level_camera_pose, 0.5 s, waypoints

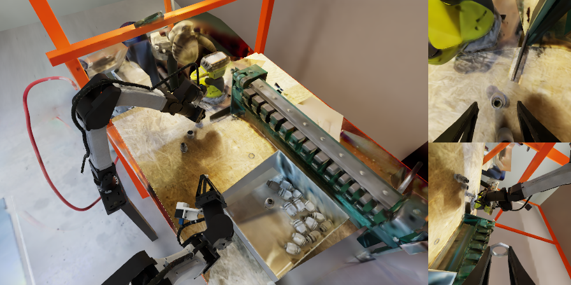R -22 671 315, -26 0 97, -36 -93 -9, 25. L -62 802 693, 36 80 49, 80 0 -60, 57. Camera 875, 1 83 56, 100 -1 0
R494668329474500597464407491025 L484700423536580549580500440057

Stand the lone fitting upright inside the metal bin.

R494668329474500597464407491000 L484708423536580548580500440058
